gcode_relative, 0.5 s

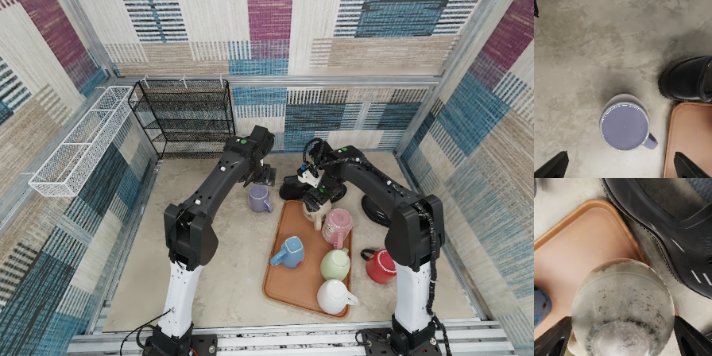R 405 -129 110, 10 10 -99, 65 -76 -1, 92. L 467 87 161, 35 -6 -94, -17 -99 0, 92. Camera -46 55 799, 63 -1 -77, -3 -100 -1

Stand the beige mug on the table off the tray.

T1 G91 G1 X-0.4 Y0.0 Z18.9 A0.0 B0.0 C0.0 S51.1
T2 G91 G1 X0.0 Y0.0 Z0.0 A0.0 B0.0 C0.0 S92.4
